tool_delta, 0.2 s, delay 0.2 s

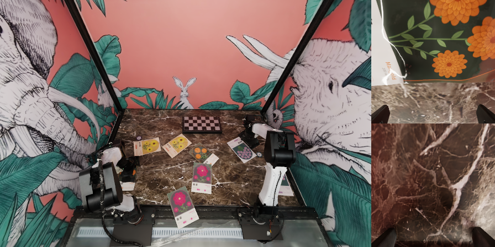R 429 869 554, 27 95 16, 48 1 -88, 82. L -273 840 332, 23 97 0, 0 0 100, 94. Camera 883, 1 77 64, 100 -1 0

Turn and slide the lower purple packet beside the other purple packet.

R465500492509497468501 L500500500500500500500
